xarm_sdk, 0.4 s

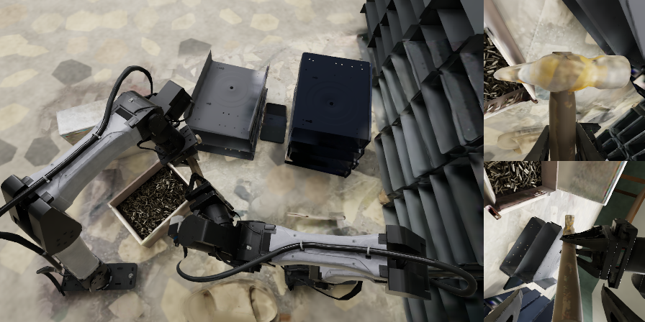R 192 0 227, 84 33 -42, 26 44 86, 77. L 280 40 190, -4 -33 -94, 48 -84 27, 24. Camera -27 -81 875, 40 -2 -91, -2 -100 1
right.set_servo_cartesian([192.0, -0.4, 226.9, 116.2, 16.4, 119.5])
right.set_gripper_position(717)
left.set_servo_cartesian([279.8, 39.9, 189.8, 163.7, 11.0, 26.5])
left.set_gripper_position(223)

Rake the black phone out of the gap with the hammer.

right.set_servo_cartesian([193.1, 1.7, 226.3, 116.0, 15.7, 118.9])
right.set_gripper_position(707)
left.set_servo_cartesian([279.7, 39.5, 189.8, 163.7, 11.1, 26.5])
left.set_gripper_position(0)
